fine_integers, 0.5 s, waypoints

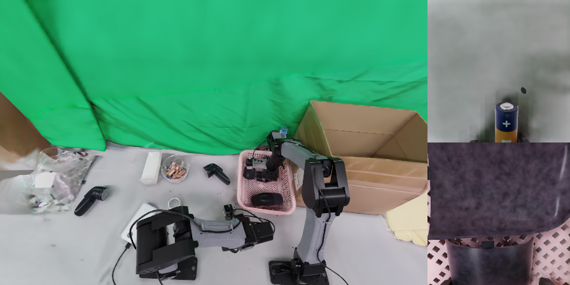R 388 -163 16, 3 10 -99, 99 -15 1, 62. L 104 6 14, 20 7 -98, 24 -97 -2, 29. Camera -66 78 817, 63 1 -78, 4 -100 1
38799,-16330,1637,-23351,-20072,-1320,6199,10367,632,1449,-30534,-3743,-3175,2926

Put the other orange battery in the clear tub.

38042,-16091,931,-23221,-19970,-1018,5680,10799,391,1450,-30699,-3646,-3195,1776
